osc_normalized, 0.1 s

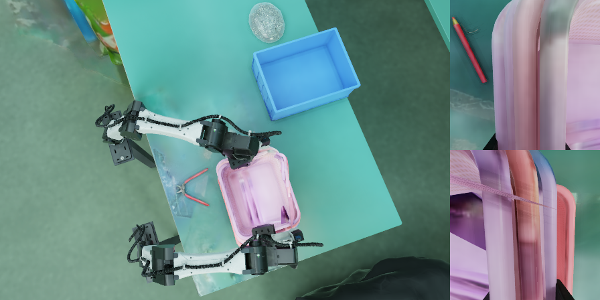R 430 -290 183, 34 25 -91, -3 -96 -27, 40. L 435 -35 184, 34 -25 -90, -2 -97 26, 41. Camera 312 -196 1362, 6 18 -98, 95 -32 0

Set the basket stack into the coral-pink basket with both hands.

[-0.001, -0.002, -0.070, -0.002, -0.006, 0.001, 1.00, -0.004, 0.000, -0.073, -0.003, -0.006, 0.001, 1.00]
